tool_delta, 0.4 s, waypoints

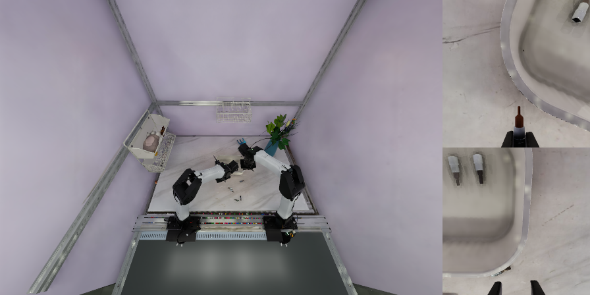R 188 808 465, 2 99 17, 100 -2 3, 23. L -1 860 416, -15 93 34, 92 1 38, 10. Camera 919, 0 77 63, 100 0 0

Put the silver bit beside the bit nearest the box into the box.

R453546495501501500501 L545526450493494517490
